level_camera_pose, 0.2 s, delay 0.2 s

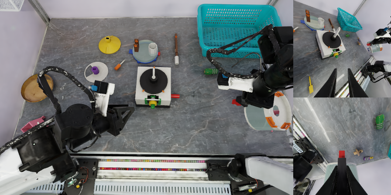R 300 512 202, 1 100 2, 35 -3 94, 18. L -76 505 169, 68 48 56, 73 -52 -44, 26. Camera 693, -3 92 38, 100 3 0
R575628301501600502535497594018 L481626292568548556573448456026

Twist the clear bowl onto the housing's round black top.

R564623302471596505543509590000 L493626287576536555558425468026
